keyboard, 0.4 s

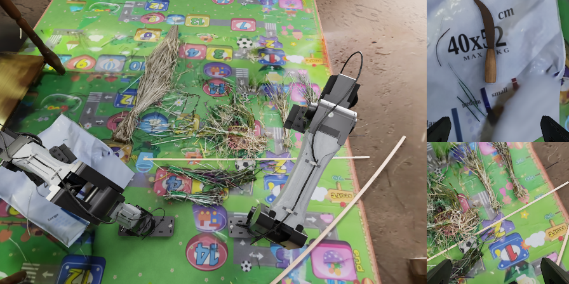R 282 576 354, 23 86 46, 89 1 -46, 92. L -535 747 296, -23 94 24, 71 -1 70, 91. Camera 915, 0 88 47, 100 0 0

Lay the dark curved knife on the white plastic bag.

L> d1 w1
